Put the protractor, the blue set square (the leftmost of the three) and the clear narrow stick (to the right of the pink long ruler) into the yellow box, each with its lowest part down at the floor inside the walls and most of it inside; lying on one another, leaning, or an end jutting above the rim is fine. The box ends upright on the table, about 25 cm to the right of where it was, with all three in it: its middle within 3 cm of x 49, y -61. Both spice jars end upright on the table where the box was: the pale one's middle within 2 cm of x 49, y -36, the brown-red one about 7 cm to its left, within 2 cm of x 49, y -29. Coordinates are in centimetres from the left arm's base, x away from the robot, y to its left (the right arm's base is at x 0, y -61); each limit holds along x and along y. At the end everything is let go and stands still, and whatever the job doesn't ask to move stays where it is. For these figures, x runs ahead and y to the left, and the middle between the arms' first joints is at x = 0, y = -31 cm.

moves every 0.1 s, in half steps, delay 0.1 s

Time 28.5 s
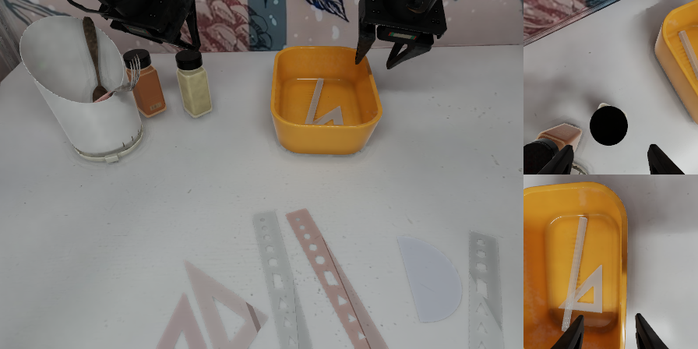C546 R540563367486593534598518492046 L468557374530582548586498449062

R499508496
R500506497
R499506498
R499506498
R499506498
R499506498
R499506498
R499506498
R499504498
R499504498
R499504498
R499504498
R499504498
R504530512 L504520509
R508554524 L511538517
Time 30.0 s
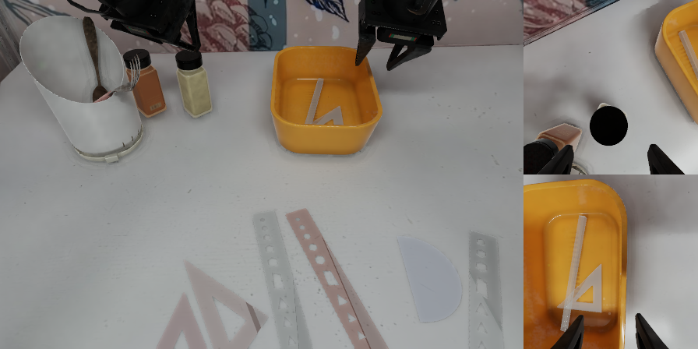C546 R540564367486593534598518492046 L468558375530582548586498449062

R508558524 L511540517
R508572524 L509540516
R505582519 L507530512
R503584513494500499500 L507524510
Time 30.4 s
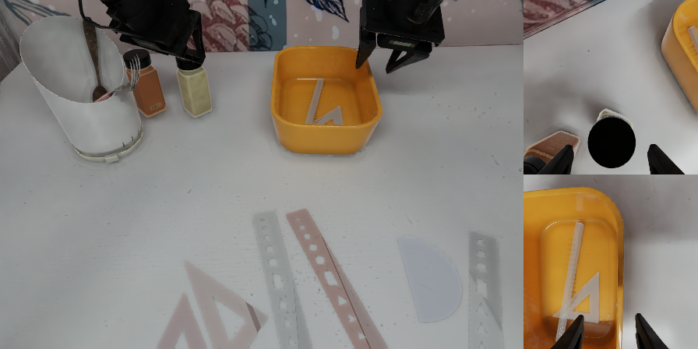C546 R541567370485592536598519493046 L469564377530583548586498449062

R501570512494500499500 L505522504
R502560509 L504526499
R502554509 L505526496
R501556504 L502530493
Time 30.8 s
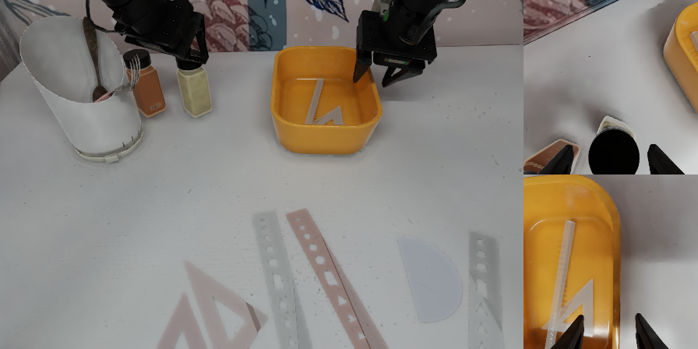C546 R541573371485592536598519493046 L470564379531581550586498449062

R501558502493500498500 L501534492
R501558502493500498500 L500534490
R501558502493500498500 L501534492
R503560500493500498500 L501532492
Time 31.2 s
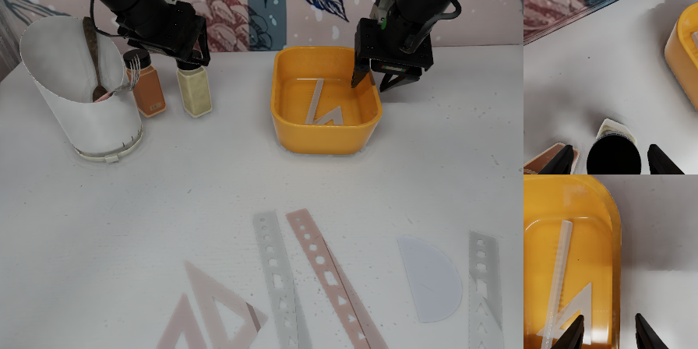C546 R541576371485592536598519493046 L470566380531581550586499449062

R503552500493500498500 L500530490
R503546500493500498500 L499526488
R503542500493500498500 L499524488
R502540499493500498500 L499522488
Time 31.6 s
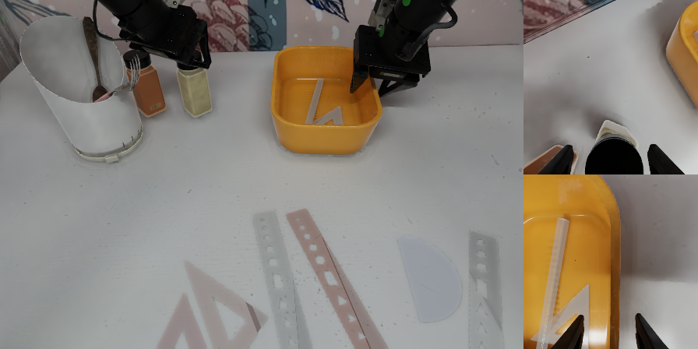C546 R541578371485592536598519493046 L470567380531581550586499449062

R503540498492500499500 L499522488
R503542498492500499500 L499522488
R505542496490500497500 L499522488
R505542496490500497500 L499522488
R505542496490500497500 L499522488
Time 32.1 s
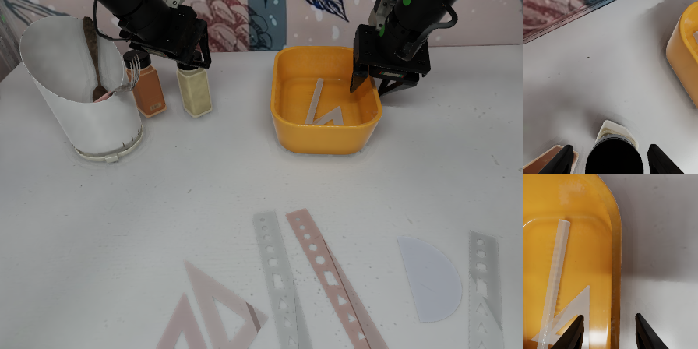C546 R541578372484592537598519494046 L470567380531581550586499449062

R502540496492502496500 L499520488
R503538498493502498500 L500514493
R503538498493502498500 L499506498
R502538496492500499500
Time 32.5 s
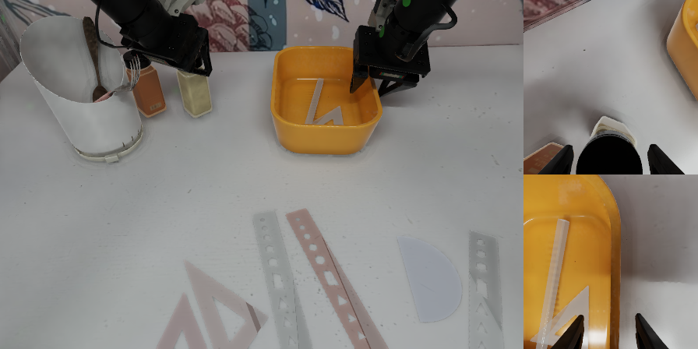C546 R541579372485592537598519494046 L471570379531582548586498449062

R502538496492500499500
R502536496492500499500
R502536496490502497500
R502538496492502496500
R503536498492502496500
R502536496492502499500
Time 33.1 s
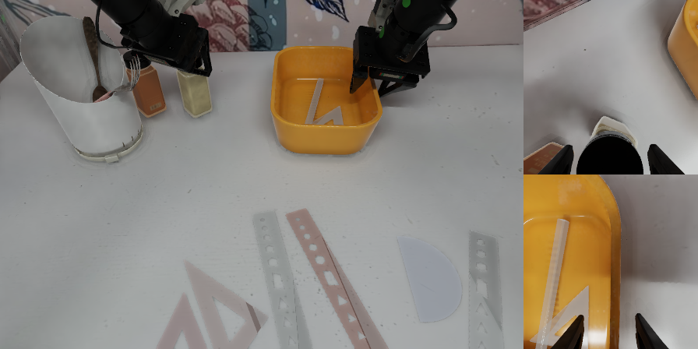C546 R541579372484592537598519494046 L470570379530582548586498449062

R502538496492502499500
R502536496492500499500
R502536496492500499500
R502536496492502499500
R503536498492502496500
R503536498492502496500
R502538496490502497500
R502546496492500499500
R502556496492500499500
R502556496492500499460 L500500500500500500460
R502552496490502497460 L500500500500500500460
R503544498493502498474 L499500498500500500460
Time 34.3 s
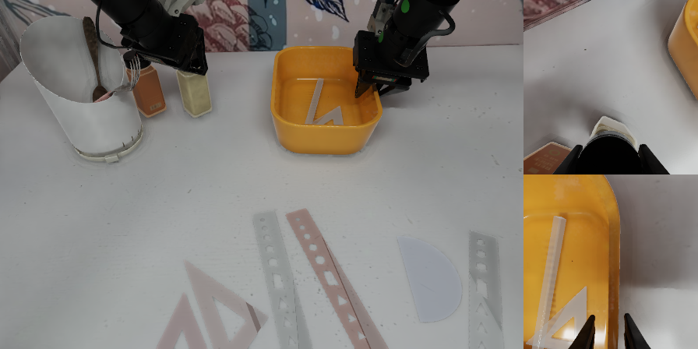C546 R541580371485592536598519494016 L470570379530582548586498449045

R503542498493502498494 L499500498500500500460
R503542498493502498495 L499500498500500500460
R503540498493502498495
R500502497493500498495 L503472498
R500462497492500499495 L508442494
R506430498492500499495 L513410490
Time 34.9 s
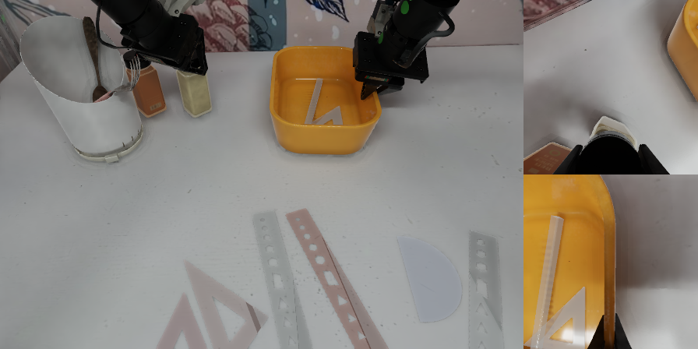C546 R541580371485592535598519493006 L470570378530583548586498450045

R508406501 L520380493
R538428497 L542380496508500497490
R567456486494502499495 L561398491509500496490
R577476482494502499495 L563426484506500498490
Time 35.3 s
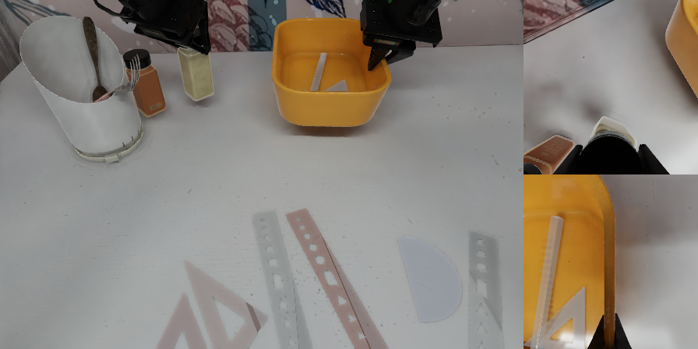C546 R543568372485592535598518493006 L474560378529583547586498449045

R582476485 L569446482
R577476489 L570454489508498497490
R576478490505496504495 L573462497509496496490
R577482492505494504495 L576468497509494496490
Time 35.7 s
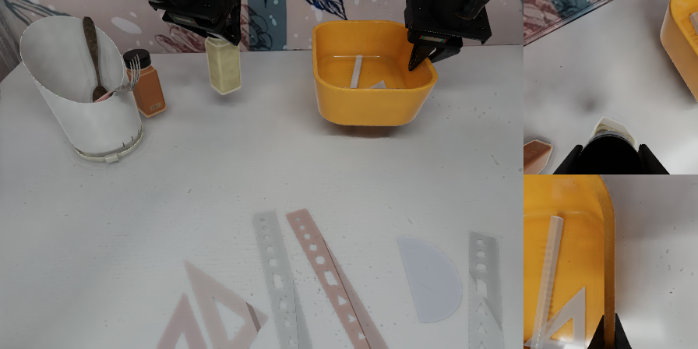C546 R560567369488594532598516490006 L488556373530584545585498447045

R579484498508494504495 L580464499509494496490
R580482502511494504495 L580458502511494494490
R578482503511494504495 L580456502511494494490
R576480505511492504495 L577456502511494494490
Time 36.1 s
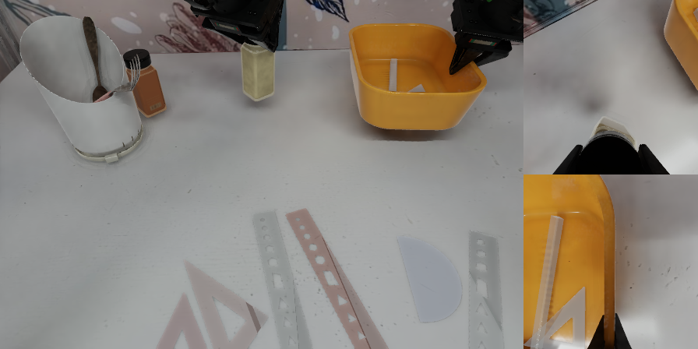C546 R573568368488594532598516489006 L500557371530584545585498447045

R576478505511492504495 L574460499511494494490
R574486501509492506495 L566476497508494494490
R574492499509492506495 L556490498506494495490
R561496501508492504495 L542494503506494495490
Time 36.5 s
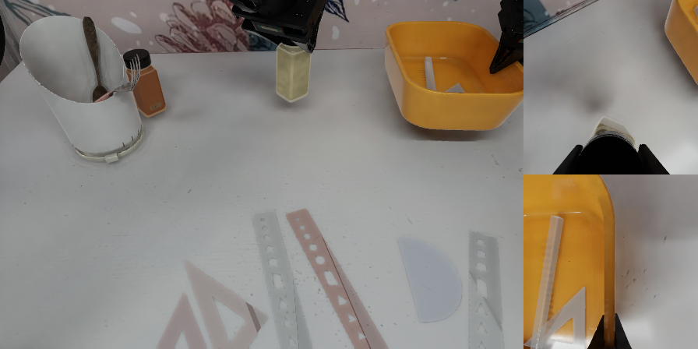C546 R588568367488593534598517490006 L513558369531583546585498447045

R540520502508492504495 L526508511506494498490
R518538507506492505495 L512512516506494498490
R503540508505494506495 L507500520508496497490
R493536513506494505495 L505486519509496496490
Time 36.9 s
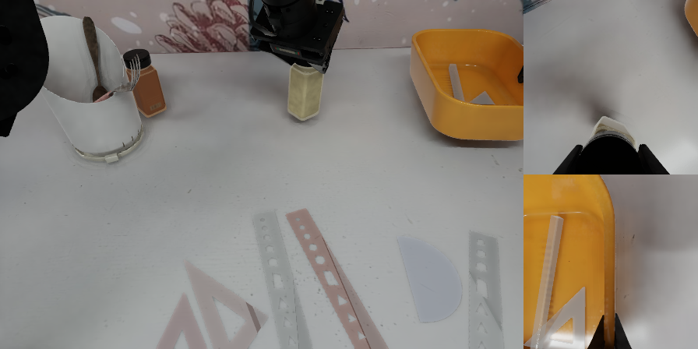C546 R598572365488593534598517490006 L517564367529585544585498448045

R493536518506496505495 L505480516509496496490
R491540514505496506495 L503474518511496494490
R491538512504498505495 L502474516509498496490
R490538513502498506495 L504474515509498496490
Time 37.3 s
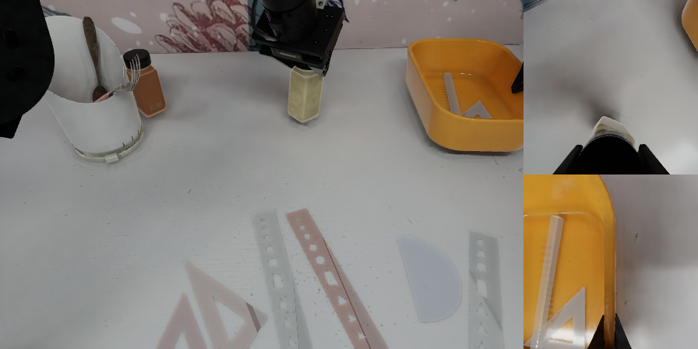C546 R598576365487592536598517492006 L517566368529585544586498448045

R491538512502498506495 L503472513509498496490
R493530513502498506495 L504472515509498496490
R492534509499498506495 L503472513509498496490
R490536507498498507495 L503472513509498496490
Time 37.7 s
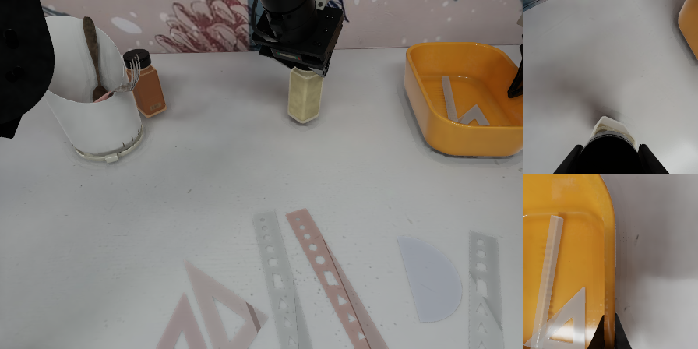C546 R598578366487592537598517493006 L517566368529585544586498448045

R490542507498498507495 L503472513509498496490
R489544506498498507495 L503472513509498496490
R491538504498498507532 L503472513509498496490
R491532504496500505532 L503472513509498496490
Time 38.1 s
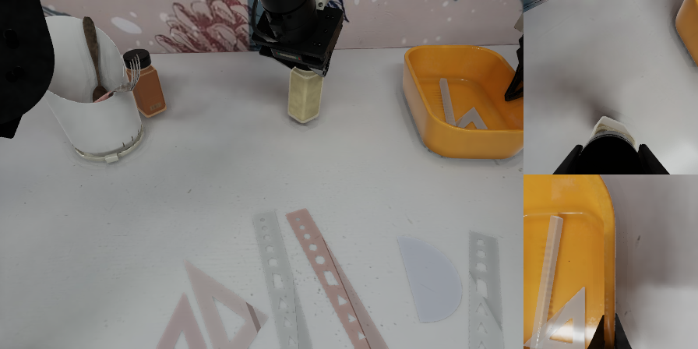C546 R597580366487591538598517493010 L517566368529585545586498449045

R494532502496500505523 L503474510508498497490
R493532500494500505500 L502476506506500498490
R493534498494500505500 L501478504
R493532498494500505500 L501478504
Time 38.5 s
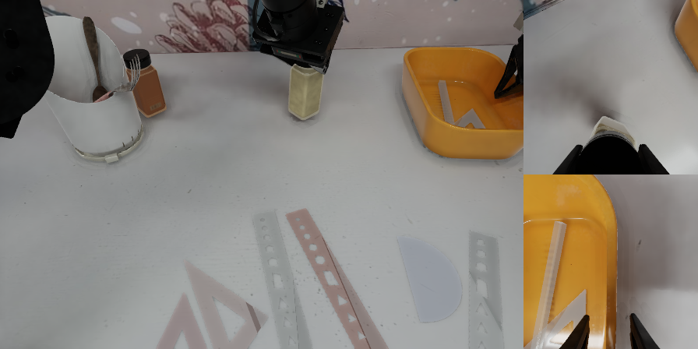C546 R597580367486591540598518494036 L517565369529584547586499449045

R495532496494500505500 L501478504
R494532495492500506500 L502478503
R492534496492500506500 L502478503
R492534496491500504500 L502478503
R492532496491500504500 L502478503
R494532495491500504500 L502478503
R496534495491500504500 L502480503
R495532496491500504500 L502480503
R494532495491500504500 L502480503
R494532495491500504500 L502480503
R494532495491500504500 L502480503
R494532495491500504500 L502480503
R494532495491500504500 L502480503
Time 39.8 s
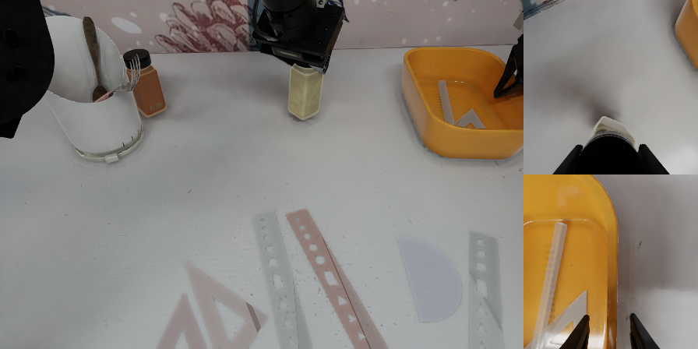C546 R597580368486591540598518494036 L517565369529584547586499449045

R496528495494500505500 L502480503
R498516497 L502480503
L502480503
L502482503
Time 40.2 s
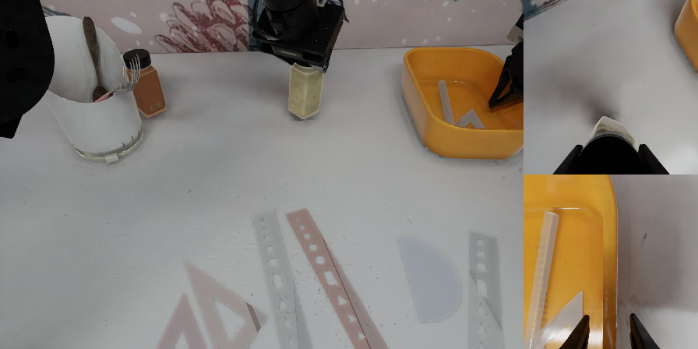C546 R597584367485592537598519493036 L517565369529583547586499449045

L501486502
L500490500
L499494498
L499494498
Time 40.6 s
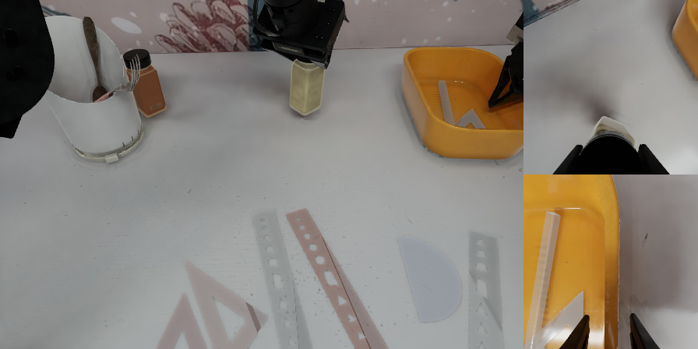C546 R596584367484592537598520494036 L517564369529583548586499449045

L499494498
L499494498
L499494498
L499494498
L498500497
L498504494500500497490
L498506494
L497512492
L498514494
L498514494
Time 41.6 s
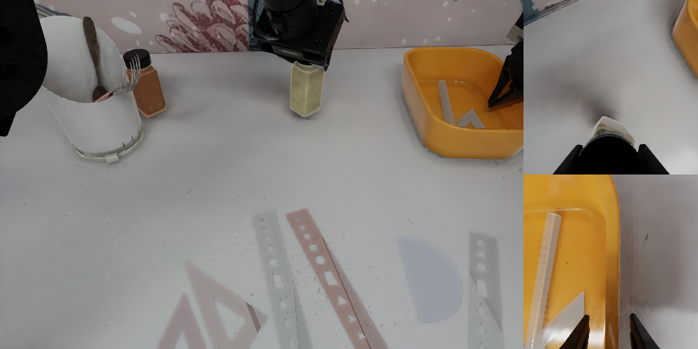C546 R596584367484592537598520494036 L517565369530582548586499449045

L498516494
L498516494
L498512494
L498512494
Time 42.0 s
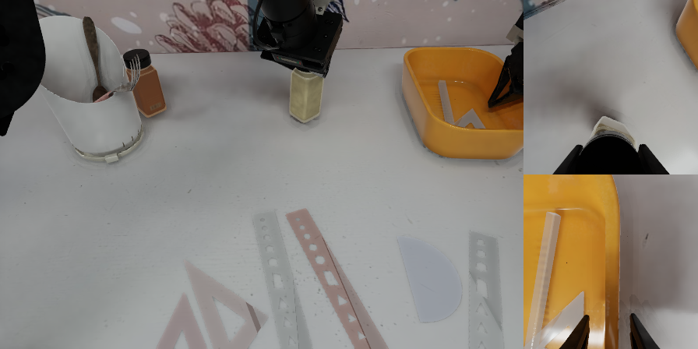C546 R596584367484592537598520494036 L517567369530582548586499449045

L499512496
L498514494
L498516494
L497518492
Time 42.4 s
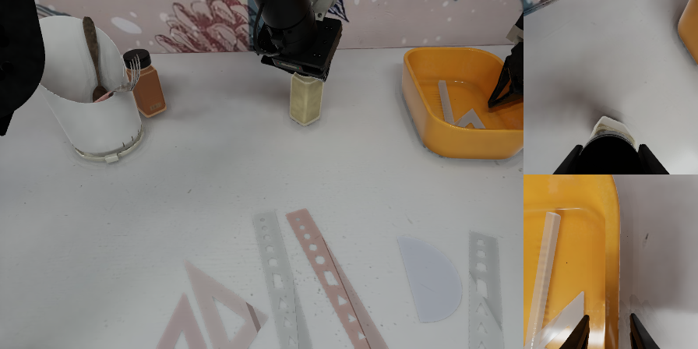C546 R596584367484592537598520494036 L517569369530582548586499449045

L498516494
L497520492
L497526492
L500500500500500500490
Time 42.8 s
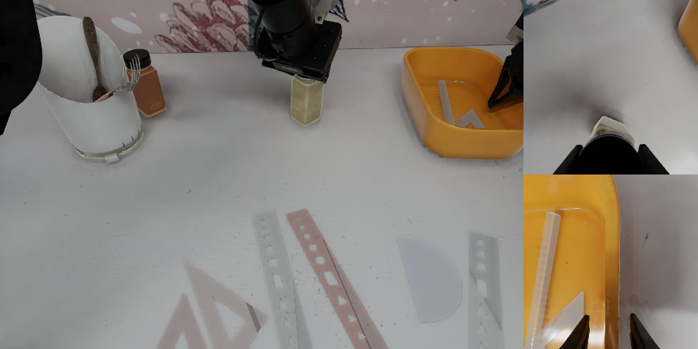C546 R596584367484592537598520494036 L518570370531581550586498449045

hold
hold
hold
L498508497
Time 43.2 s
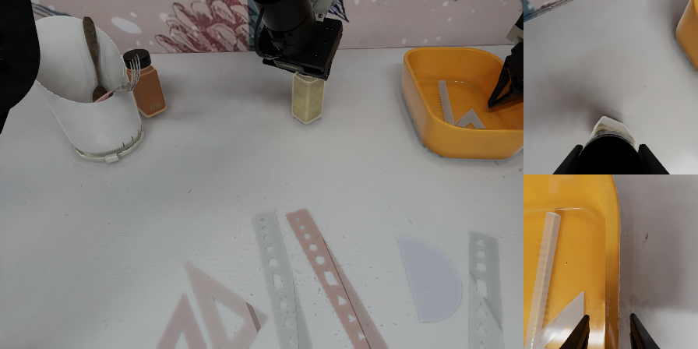C546 R596584367484592537598520494036 L518569370532580550586498449045

L498508497
L499506498
L499506498
L499508498
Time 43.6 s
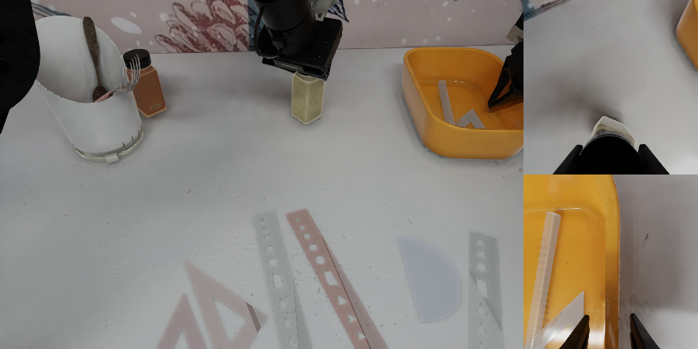C546 R596584367484592537598520494036 L518569370531581550586498449045

L499508498
L499508498
L499514498
L498520497
L498524497
L496528495
L496528495500500500517
L496526495498500501517
L496520495498500501516
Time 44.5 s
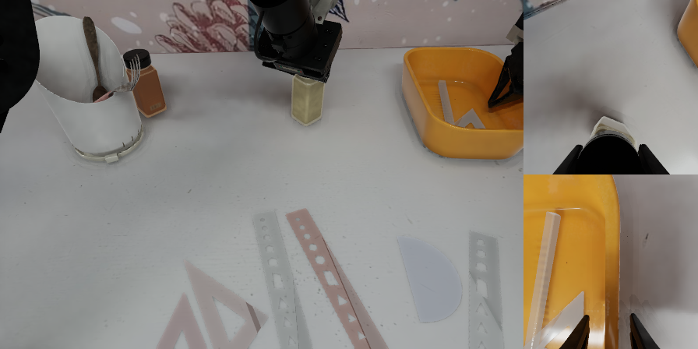C546 R596584367484592537598520494036 L518570371532580551586498449053

L494522492
L492524489495500504500
L490524487494500505500
R501468494 L486496478494500505500
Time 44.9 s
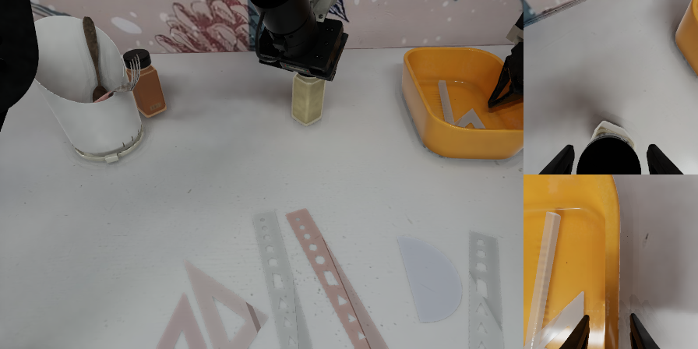C546 R596584367484592537598520494036 L519569371533579552586498449061

R499438488 L481466469494500505500
R496396478 L471426462492500503500
R496354475 L463398455492500503500
R485354464505500496500 L461420465496492505500
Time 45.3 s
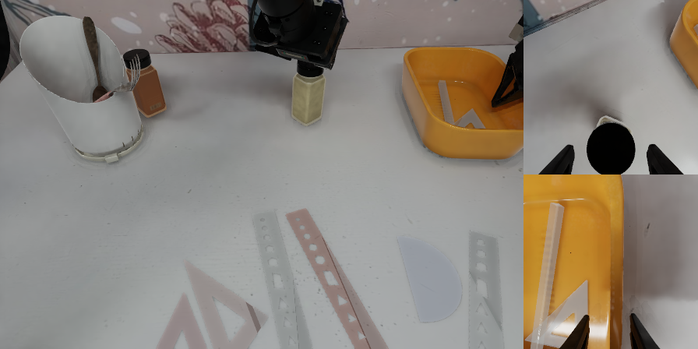C546 R596580364483593534598520493036 L517561369533578553586498449061

R470380447499498496500 L455458471496482508500
R462420433489498496500 L451504479493476510500
R450460425484496495508 L449538486491470512500
R444480417482496493508 L449552489494468512500
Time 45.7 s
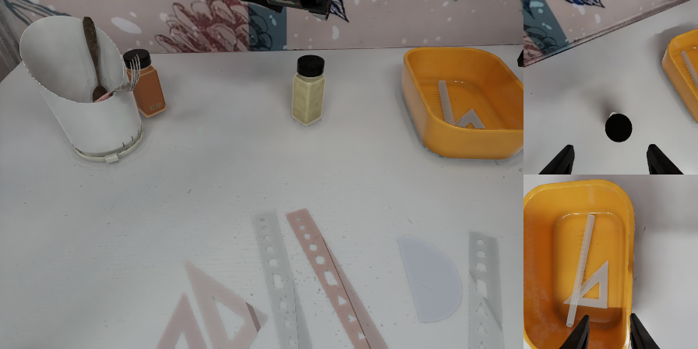C546 R593561359485592537598519494038 L513545368530574560589499455061

R443488412482498493505 L448548492496466511500
R446490416484498492505 L450536498502464509500
R448492422487498490505 L452526504506462505500
R451498422487498490500 L451526502506462505500
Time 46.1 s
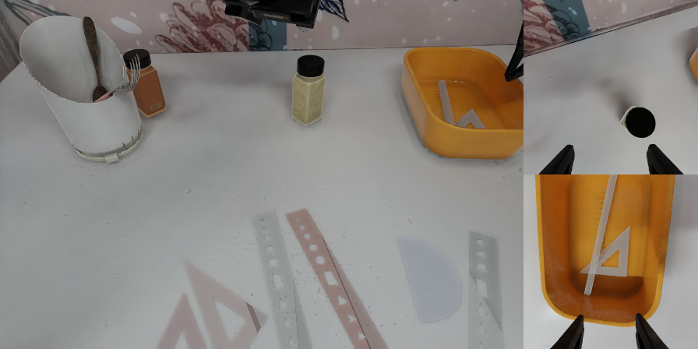C546 R583561347485595528599517496047 L506549369518575564595504470061

R451504422487498490505 L450526503506462505500
R453506425487500490505 L448528504506462505500
R453508425487500490500 L447530503506462505500
R453510425487500490505 L446532501506462505500
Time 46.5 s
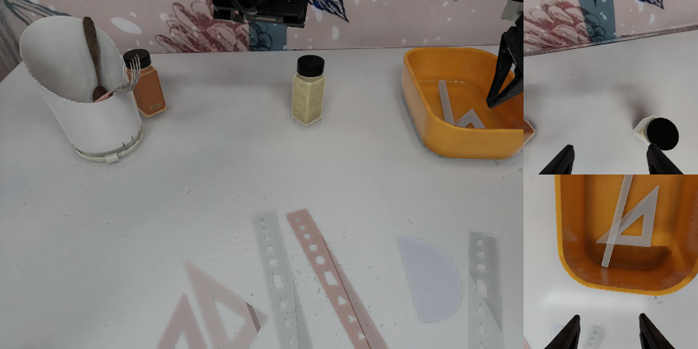C546 R573563335487597521599514498052 L500548371506571571599505487061

R455512424489500488505 L444530502508462507500
R456514426489502488500 L442528504508462507500
R457516427489502488505 L441528502508460507500
R458516429490502490500 L441532502508460507500
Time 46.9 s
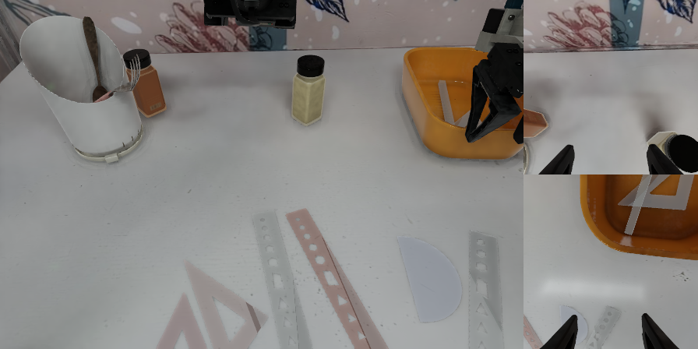C546 R564566323490599514599510501058 L494548372494566575600506503061

R458516429490502490500 L440536500506460508500
R460514428490502490500 L439542499504460509500
R458514429489502488500 L437548500503460510500
R460516428489502488500 L434554503501460512500
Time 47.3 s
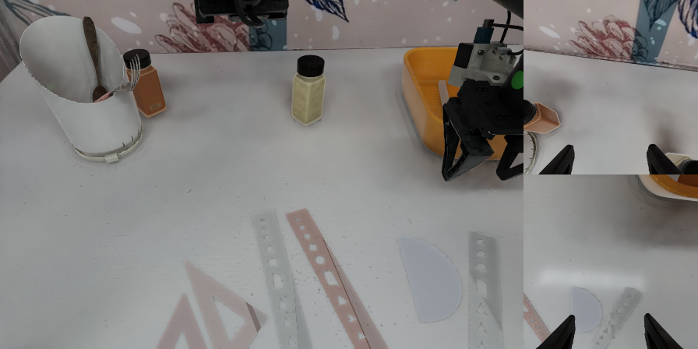C546 R555570312492599508600507503061 L489546374482560578598503520061

R461522429489502488509 L432560504500458513500
R464528429489502488509 L432566504498458514500
R465528434489504488505 L435568504497458515500
R476546453493504490500 L430566503498454514496
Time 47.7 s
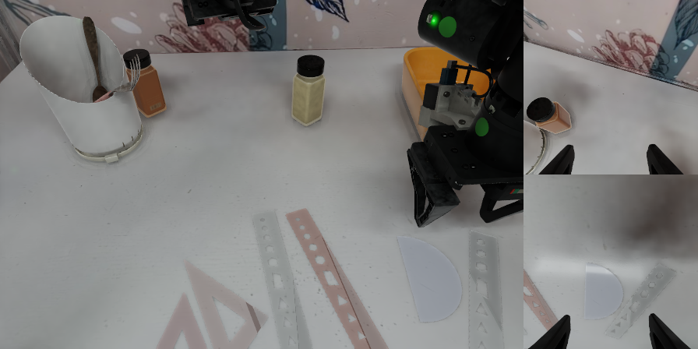C546 R546574301496600500600504505069 L482546376468555578593501537061

R488564471498506494500 L422562504501450514500
R500554487501506494500 L433560498497460515500
R500532500501504494500 L430562493497458515500
R496508508 L428562492498454517500
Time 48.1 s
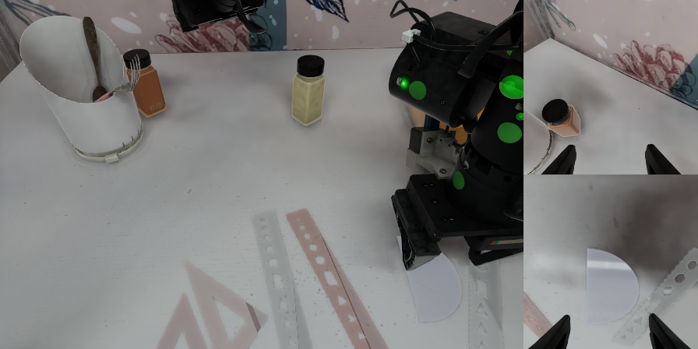C546 R544582295498600497600502504069 L475547379454550573584497555058

R499502508 L423572488498454517500
R502500503 L420582481495456519500
R504500502 L427584473490466520500
R506500501 L441578472489476518500
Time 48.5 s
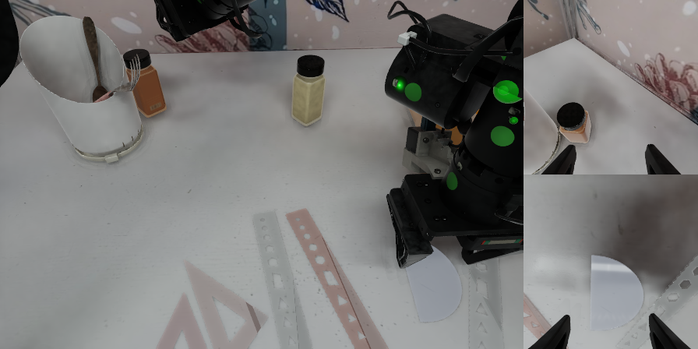C546 R543583296497600498600503503069 L466550379439546564570493571058

R506500501501500494500 L453572471488486517500
R504500499501500494500 L459574469485492517500
R506500501501500494500 L463564471487494515500
R506500498500498493500 L467540477491496512500
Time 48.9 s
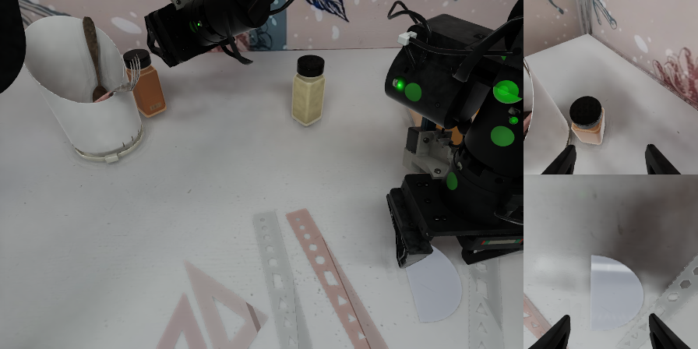C546 R543583296497600498600503502069 L462558377435546561567497574058

R506500498500498493500 L469522479494496509500
R506500498500498493500 L469520479494496509500
R506500498500498493500 L467524477493496510500
R507500500500498493500 L470528477491496512500
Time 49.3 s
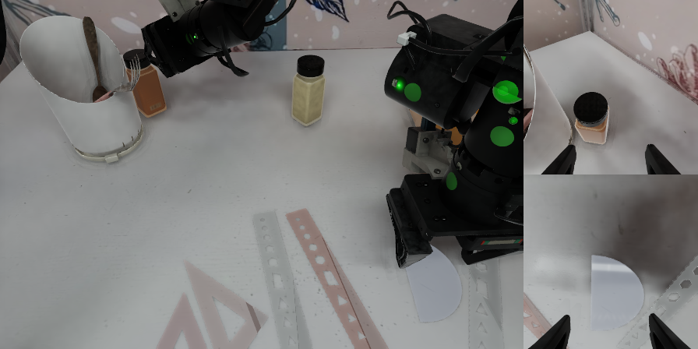C546 R543583296497600499600503502069 L461560376436546561567495574058

R506500501501498494500 L471528479490496513500
R506500501 L475524481490496513500
R506500501 L475520481490496513500
R506500501 L474520479488496514500
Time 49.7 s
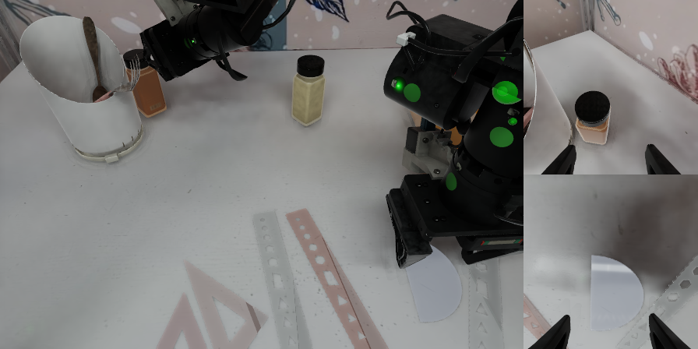C546 R543583296497600499600503503069 L460560376436546562567494574058

R506500501 L474522479488496514500
R506500501 L474522479488496514500
R504500499 L474522479488496514500
L474522479488496514500
L474522479488496514500
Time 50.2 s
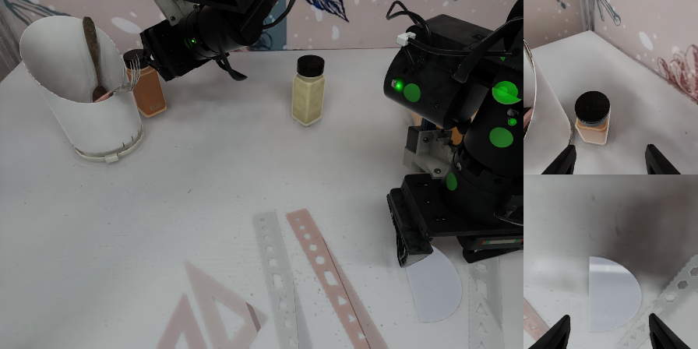C546 R543583296498600500600502503069 L460561376435545561567495574058

L477518483488498511500
L483512488492498509500
L491506492494500505500
L496500495
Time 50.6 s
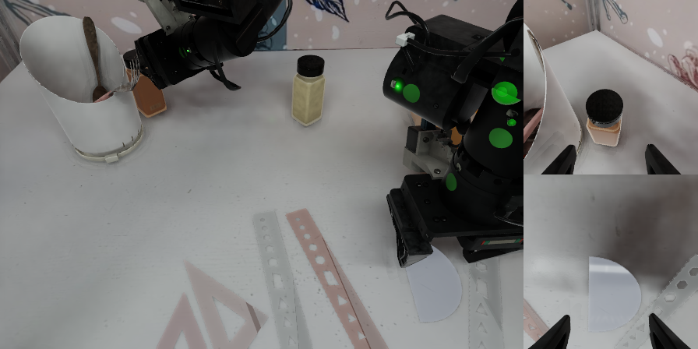C546 R543583296498600500600502503069 L457563374433545559566500575058

L499502496
L499500496
L499502496
L499500496
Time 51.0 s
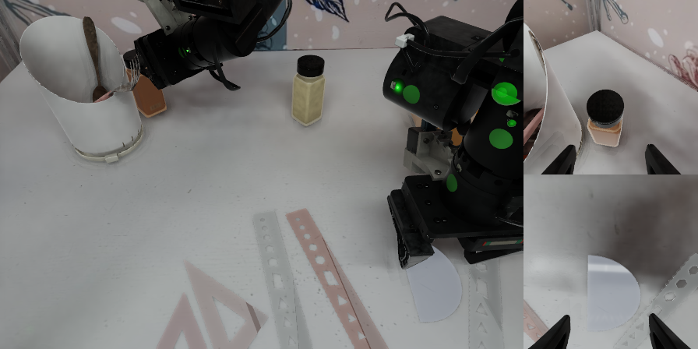C546 R544583296499600499600501503069 L457563374433545559566500575058

L499500496
L499500496
L499500496
L499500496
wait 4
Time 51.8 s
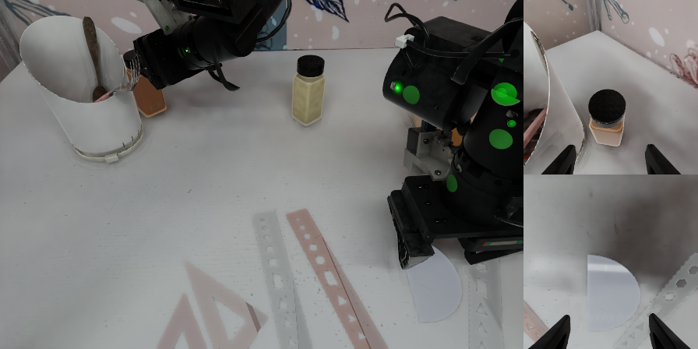C546 R544583296499600499600501503069 L457563373432545558566501575058

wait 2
R499508506501506502500 L489512506
R499516508504510502500 L477522513
R500526513505514504500 L467528520
R501530512506518505500 L465524529
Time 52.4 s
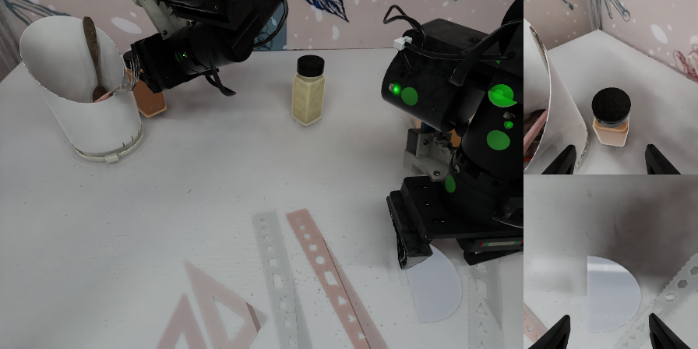C546 R543584296499600499600501502069 L455565373432545558566504575058

R503528508504516502500 L478514527505500496500
R504518505502510503500 L488506527506502495500
R504512502501508502500 L493508523505502494500
R506510501 L490510523504502495500
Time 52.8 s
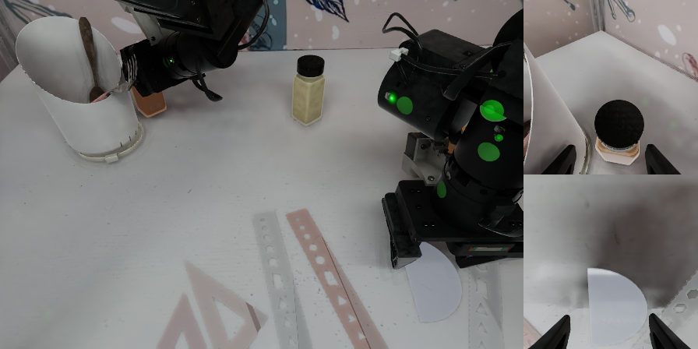C546 R543586297497600501600503497069 L450567376431544557565505576058

R508510497 L488508524502502493500
R508510497 L489510521502502493500
R509510496 L489512521501502494500
R509510496 L490514520501502494500
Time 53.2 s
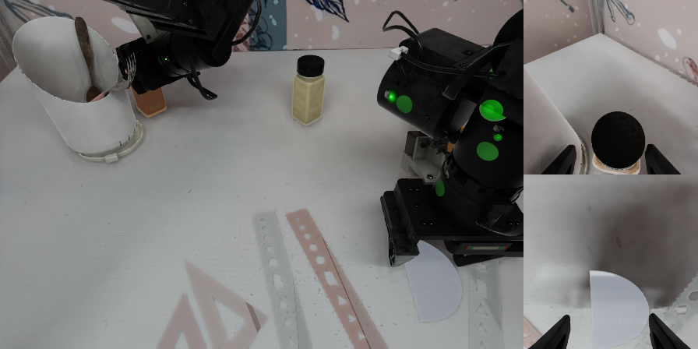C546 R542586298497600502600503497069 L448567378431543558565504576058

R509510496 L490514520501502494500
R509510496 L493514518501502494500
R509510496 L497516512500502493500
R508506497 L500516510500502493500
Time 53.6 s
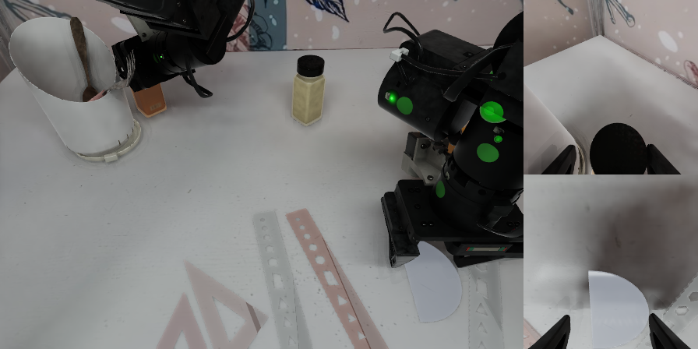C546 R543587297497600502600503496069 L446567379431543558565504576058

R504502499 L502516509500502493500
R500500500 L502516509500500493500
L502516509500500493500
L502516509500500493500
L502516509500500493500
L502516509500500493500
